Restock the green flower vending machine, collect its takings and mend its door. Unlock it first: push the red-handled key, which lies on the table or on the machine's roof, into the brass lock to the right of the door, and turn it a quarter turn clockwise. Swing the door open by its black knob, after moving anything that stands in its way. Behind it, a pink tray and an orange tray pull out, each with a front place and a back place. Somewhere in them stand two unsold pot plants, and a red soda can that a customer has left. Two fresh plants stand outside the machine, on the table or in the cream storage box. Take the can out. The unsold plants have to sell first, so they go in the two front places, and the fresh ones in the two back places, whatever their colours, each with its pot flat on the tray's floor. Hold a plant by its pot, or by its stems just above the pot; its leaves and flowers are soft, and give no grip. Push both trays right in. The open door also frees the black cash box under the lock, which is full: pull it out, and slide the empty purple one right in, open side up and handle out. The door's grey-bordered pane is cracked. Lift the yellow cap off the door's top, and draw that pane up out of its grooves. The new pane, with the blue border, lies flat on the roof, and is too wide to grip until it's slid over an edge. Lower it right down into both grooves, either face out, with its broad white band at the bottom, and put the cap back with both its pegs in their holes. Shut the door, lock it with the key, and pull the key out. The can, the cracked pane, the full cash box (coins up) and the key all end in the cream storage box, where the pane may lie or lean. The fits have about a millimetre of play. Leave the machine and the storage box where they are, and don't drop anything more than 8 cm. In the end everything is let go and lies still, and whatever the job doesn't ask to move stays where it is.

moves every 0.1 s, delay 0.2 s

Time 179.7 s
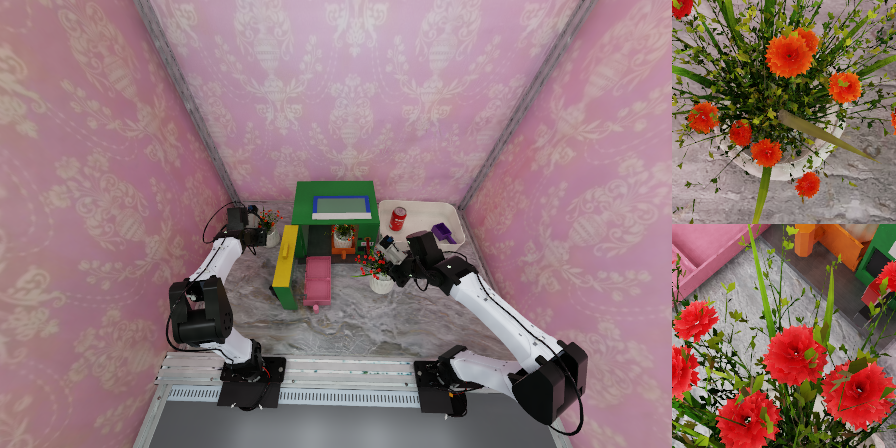C552 R536675341452577542569504572018 L424687387503576565600498498049

R451479528510493507490
R452479529510493508490
R451479531511492508490
R451479532511491509490
R451478531511491509490
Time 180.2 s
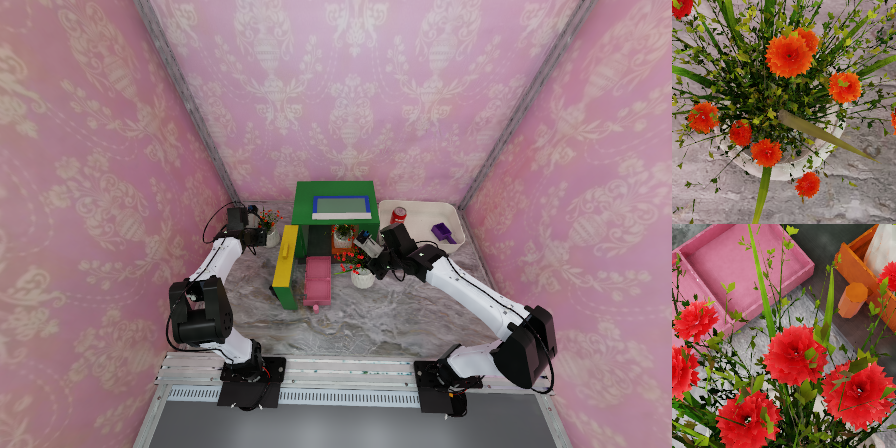C552 R520676347448577537562503579018 L424687387503576565600498498049

R450479531511490510490
R449479529511489510490
R451479527511489510490
R450481524510490510490
R448483520509491509490
